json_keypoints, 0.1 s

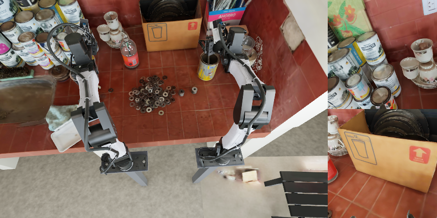R 503 -180 277, 83 48 -29, 47 -88 -8, 43. L 485 368 351, 97 22 -13, 16 -92 -36, 2. Camera -198 44 902, 47 -1 -88, -5 -100 -2
{"right": {"points": [403.3, -237.4, 311.8, 487.9, -152.7, 279.5, 517.8, -208.0, 274.4]}, "left": {"points": [368.6, 342.1, 366.3, 486.5, 357.9, 346.7, 483.0, 378.2, 354.7]}}

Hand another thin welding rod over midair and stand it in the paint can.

{"right": {"points": [387.3, -217.3, 323.2, 463.5, -123.7, 294.4, 499.1, -176.3, 288.2]}, "left": {"points": [361.9, 327.9, 404.8, 480.0, 345.5, 389.4, 476.4, 364.0, 396.3]}}
